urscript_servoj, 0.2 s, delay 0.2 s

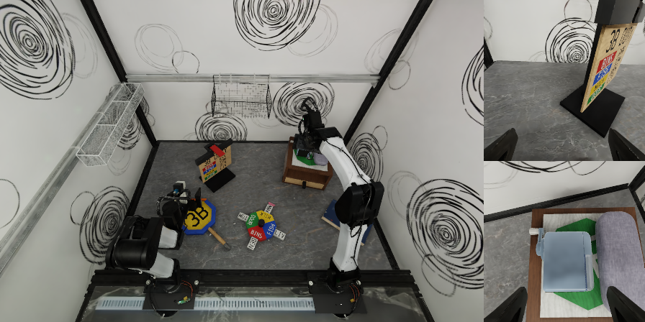R joints 10 115 115 -55 15 19, 511 -248 227, 60 -14 -79, -24 -97 0, 80. L joints -2 86 7 69 4 -2, 344 282 109, 98 -11 -17, -10 -99 7, 94. Camera -137 52 894, 64 -1 -77, 0 -100 1
servoj([0.1800, 2.0066, 2.0145, -0.9656, 0.2563, 0.3382]) # right
rq_move(39) # right
servoj([-0.0326, 1.5055, 0.1185, 1.2056, 0.0769, -0.0427]) # left
rq_move(0) # left

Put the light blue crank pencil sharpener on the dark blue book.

servoj([0.1736, 2.0343, 1.9181, -0.8393, 0.2531, 0.3318]) # right
rq_move(42) # right
